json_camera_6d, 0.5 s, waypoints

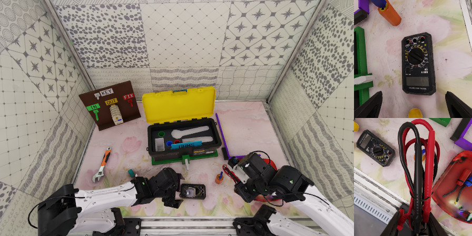R 248 273 689, -18 42 89, 82 -43 37, 37. L 19 322 793, 60 29 74, -9 95 -30, 87. Camera 895, -2 -62 -78
{"right": {"position": [0.248, 0.273, 0.689], "rotation": [-0.534, -0.803, 0.264, 0.825, -0.427, 0.370], "gripper": 0.037}, "left": {"position": [0.019, 0.322, 0.793], "rotation": [0.792, -0.117, -0.599, -0.089, 0.949, -0.304], "gripper": 0.087}}

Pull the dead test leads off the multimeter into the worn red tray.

{"right": {"position": [0.327, 0.288, 0.730], "rotation": [-0.353, -0.841, 0.410, 0.933, -0.281, 0.226], "gripper": 0.000}, "left": {"position": [0.019, 0.312, 0.792], "rotation": [0.634, -0.319, -0.704, -0.080, 0.879, -0.470], "gripper": 0.088}}
